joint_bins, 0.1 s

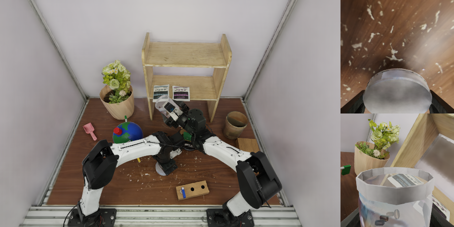R joints 30 89 56 30 -9 -28, 420 -34 266, 78 62 -11, 60 -66 45, 77. L joints -55 116 89 -62 -1 -4, 223 -12 48, 1 0 -100, -79 -62 -1, 86. Camera -125 -42 883, 64 0 -77, 0 -100 0

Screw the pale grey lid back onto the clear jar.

128 128 128 128 128 128 173 129 120 124 127 128 117 189
